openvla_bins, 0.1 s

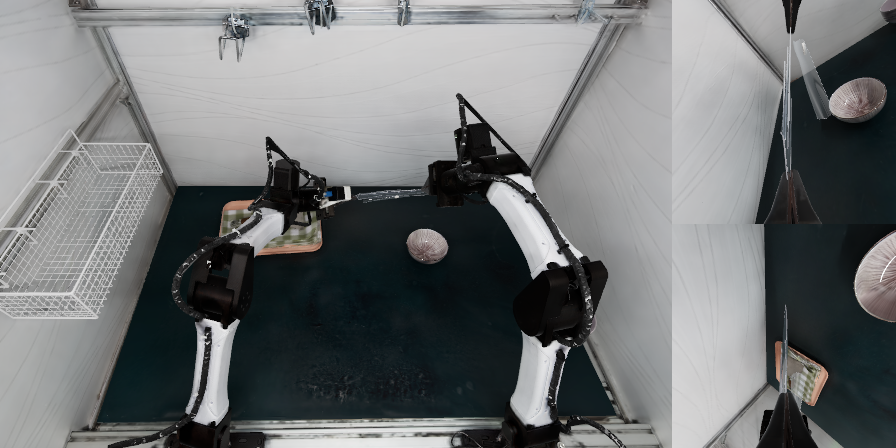R 220 -84 896, -35 6 93, 7 100 -4, 1. L 38 -68 952, 94 -8 33, 9 100 -3, 1. Camera 886, 0 -64 -77

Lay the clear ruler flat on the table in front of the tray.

128 128 126 128 128 128 0 128 128 131 128 128 129 0
